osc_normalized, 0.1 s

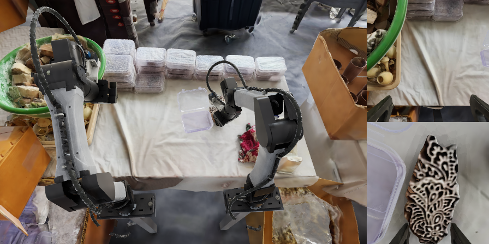R 343 -164 26, 18 11 -98, 52 -85 0, 49. L 276 273 321, 48 -1 -88, -3 -100 0, 93. Camera -176 24 878, 52 -2 -85, -5 -100 -1

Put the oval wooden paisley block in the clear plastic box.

[0.001, 0.003, 0.001, 0.000, 0.000, 0.000, -0.06, 0.000, 0.000, 0.000, 0.000, 0.000, 0.000, -1.00]
